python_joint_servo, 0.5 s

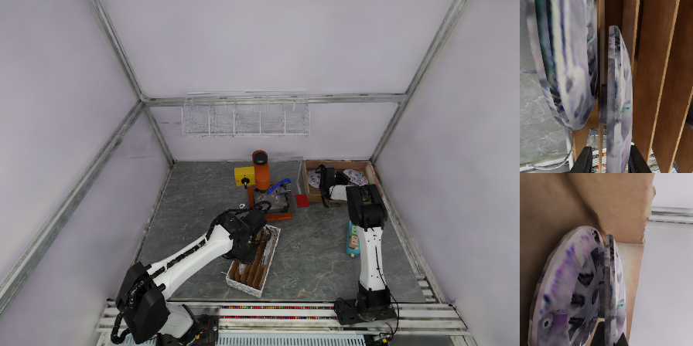R joints 0 136 85 17 59 -61, 546 -443 49, 43 -85 -29, 15 -25 96, 6. L joints -49 87 71 -71 -2 -25, 183 103 125, 5 -1 -100, -41 -91 -1, 26. Camera -93 58 882, 66 -5 -75, -10 -99 -2
right.servo_j([0.004, 2.376, 1.485, 0.289, 1.022, -1.065])
right.gripper.move(0.006)
left.servo_j([-0.862, 1.515, 1.238, -1.238, -0.035, -0.441])
left.gripper.move(0.026)

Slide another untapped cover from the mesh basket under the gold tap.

right.servo_j([0.005, 2.378, 1.486, 0.307, 0.992, -1.082])
right.gripper.move(0.000)
left.servo_j([-0.862, 1.507, 1.236, -1.238, -0.028, -0.446])
